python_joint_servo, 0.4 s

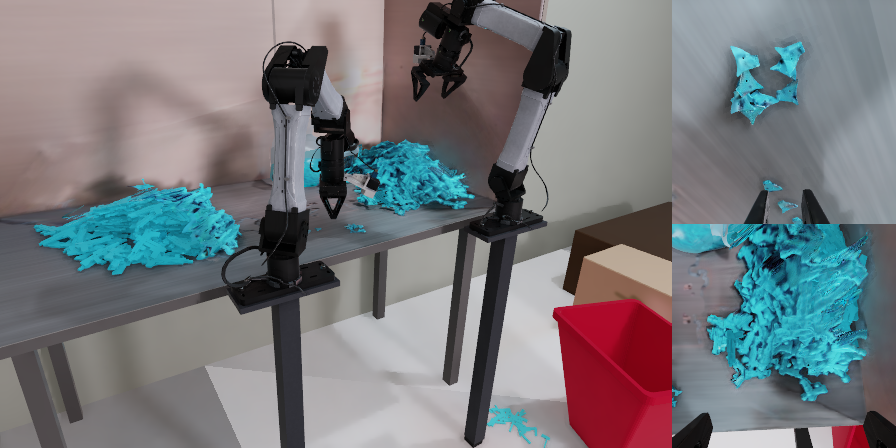R joints 15 77 97 -84 7 14, 272 -258 312, 44 -1 -90, -1 -100 0, 95. L joints -47 102 66 -53 0 71, 211 82 53, 0 -1 -100, -88 47 -1, 22. Camera -767 620 505, 80 -45 -40, -49 -87 0
right.servo_j([0.270, 1.347, 1.693, -1.472, 0.122, 0.248])
right.gripper.move(0.095)
left.servo_j([-0.817, 1.785, 1.152, -0.933, 0.008, 1.240])
left.gripper.move(0.022)

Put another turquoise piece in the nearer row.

left.servo_j([-0.959, 2.048, 1.476, -1.039, 0.052, 1.071])
left.gripper.move(0.021)
